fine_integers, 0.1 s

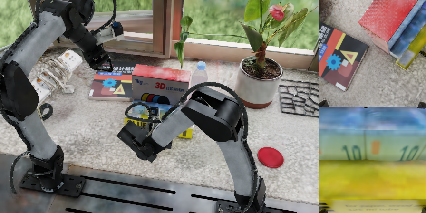R 261 19 31, 89 -4 -46, -2 -100 5, 92. L 316 204 283, 40 -35 -85, -81 -56 -15, 89. Camera -448 -105 833, 72 12 -68, 18 -98 2
26120,1922,3145,26382,114,16055,9224,31586,20412,28319,25481,-14073,8202,8907

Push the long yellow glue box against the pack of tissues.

27035,2296,3706,26599,-348,16339,9320,31585,20412,28318,25467,-14105,8231,8936
